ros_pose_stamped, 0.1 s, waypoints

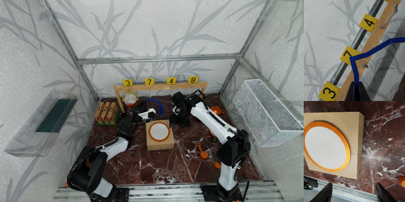R 321 -82 181, -3 23 -97, 6 -97 -23, 63. L 428 104 299, 87 -42 26, 1 -50 -86, 7. Camera -54 50 869, 65 1 -76, -2 -100 -3
right_pose: {position: {x: 0.3210, y: -0.0820, z: 0.1809}, orientation: {x: -0.993, y: -0.030, z: 0.010, w: 0.115}}
right_gripper: {position: 0.0633}
left_pose: {position: {x: 0.4277, y: 0.1035, z: 0.2987}, orientation: {x: -0.434, y: 0.428, z: -0.751, w: 0.255}}
left_gripper: {position: 0.0069}

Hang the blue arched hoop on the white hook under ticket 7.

right_pose: {position: {x: 0.3204, y: -0.0811, z: 0.1813}, orientation: {x: -0.993, y: -0.029, z: 0.002, w: 0.112}}
right_gripper: {position: 0.0640}
left_pose: {position: {x: 0.4500, y: 0.1027, z: 0.3010}, orientation: {x: -0.440, y: 0.429, z: -0.746, w: 0.255}}
left_gripper: {position: 0.0000}
